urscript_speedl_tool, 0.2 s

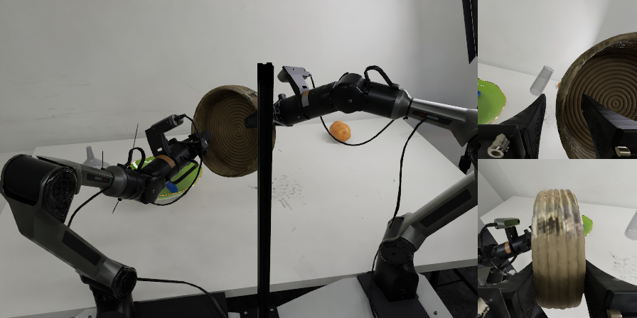R 32 412 880, -76 47 45, 61 29 74, 48. L -107 484 941, 46 -2 89, 75 -53 -40, 50. Camera 747, -1 50 87, 100 2 0

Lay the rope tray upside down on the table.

speedl(in_tool([0.000, 0.000, 0.000, 0.00, 0.00, 0.00]), a=5) # right
rq_move(245) # right
speedl(in_tool([-0.001, -0.005, -0.134, 0.00, 0.00, 0.00]), a=5) # left
rq_move(127) # left
